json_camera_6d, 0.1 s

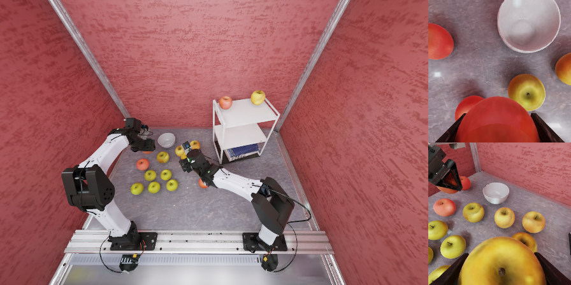R -142 75 738, -54 -27 80, 79 -48 37, 76. L -395 33 816, -3 27 96, 100 0 3, 67. Camera 799, 1 -64 -77
{"right": {"position": [-0.142, 0.075, 0.738], "rotation": [-0.286, -0.835, -0.470, 0.795, -0.480, 0.371], "gripper": 0.076}, "left": {"position": [-0.395, 0.033, 0.816], "rotation": [-0.006, -0.962, 0.271, 1.000, 0.002, 0.029], "gripper": 0.067}}

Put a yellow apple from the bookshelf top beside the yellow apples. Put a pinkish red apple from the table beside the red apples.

{"right": {"position": [-0.180, 0.070, 0.756], "rotation": [-0.248, -0.829, -0.501, 0.791, -0.472, 0.390], "gripper": 0.035}, "left": {"position": [-0.425, 0.028, 0.845], "rotation": [-0.070, -0.953, 0.294, 0.997, -0.056, 0.055], "gripper": 0.027}}
